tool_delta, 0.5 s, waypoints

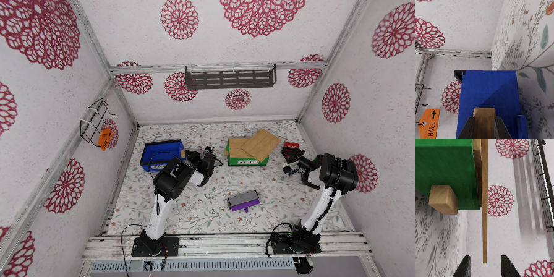R 400 790 555, -69 0 72, 0 -100 1, 30. L -142 808 560, -67 9 74, 12 99 -1, 21. Camera 888, -2 77 64, 100 3 0

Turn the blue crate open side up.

R500500500500500500500 L496502500501497501479
